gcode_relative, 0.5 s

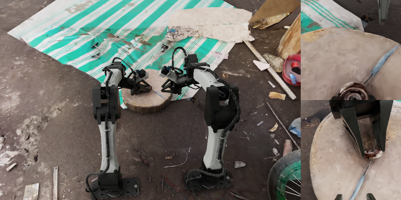R 428 -55 133, 14 79 -60, 97 -24 -9, 24. L 476 23 83, -3 -90 -43, -100 2 2, 30. Camera -128 44 878, 55 -3 -83, -8 -100 -2

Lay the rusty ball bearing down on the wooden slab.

T1 G91 G1 X-15.5 Y-25.9 Z16.6 A-3.1 B0.2 C-8.4 S24.0
T2 G91 G1 X0.1 Y-3.2 Z1.0 A8.5 B-0.2 C-0.4 S0.0
